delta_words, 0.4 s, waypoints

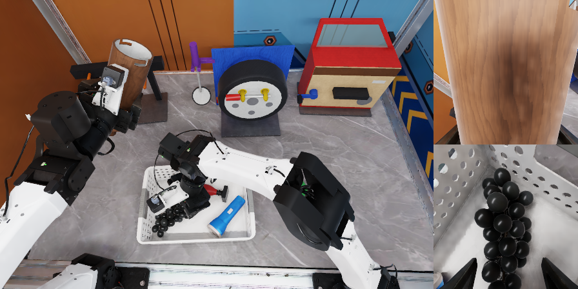R -132 682 204, -35 90 -26, -57 2 82, 74. L -243 416 396, 16 21 96, 86 44 -24, 83. Camera 720, -5 86 50, 100 6 0

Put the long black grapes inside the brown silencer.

R right 2 down 18 near 4 tipright 2 L right 0 tipaway 0 close 41
